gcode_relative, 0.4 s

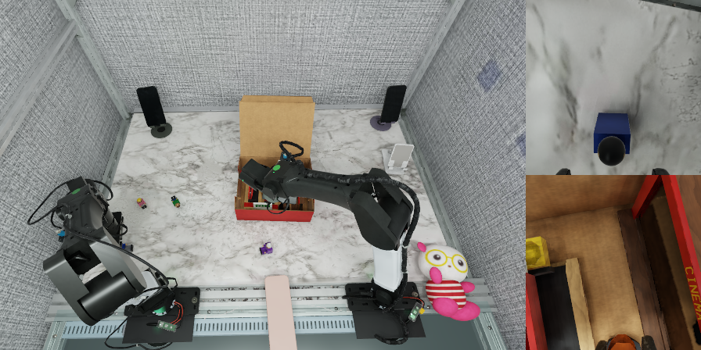R 309 -48 74, 50 -23 -84, -27 -96 10, 17. L 153 450 66, -3 16 -99, 98 18 -1, 46. Camera -144 30 856, 55 -1 -84, -2 -100 0

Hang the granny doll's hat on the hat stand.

T1 G91 G1 X-0.8 Y-0.1 Z0.0 A-0.1 B0.0 C0.0 S2.1
T2 G91 G1 X0.0 Y0.0 Z0.0 A0.0 B0.0 C0.0 S47.3
